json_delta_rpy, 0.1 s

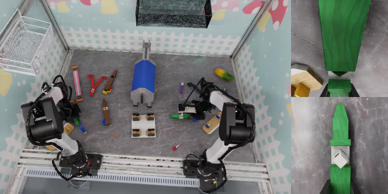R 272 -245 22, -2 37 -93, 100 7 1, 24. L 201 375 27, -16 -11 -98, 58 -82 -1, 23. Camera -145 -12 944, 49 2 -87, 6 -100 1

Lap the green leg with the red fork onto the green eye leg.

{"right": {"position": {"x": 0.5, "y": 0.0, "z": 1.2}, "grip": 0.42}, "left": {"position": {"x": 0.8, "y": -0.3, "z": 7.0}, "rotation": {"roll": 0.0, "pitch": -0.3, "yaw": -0.2}, "grip": 0.00}}
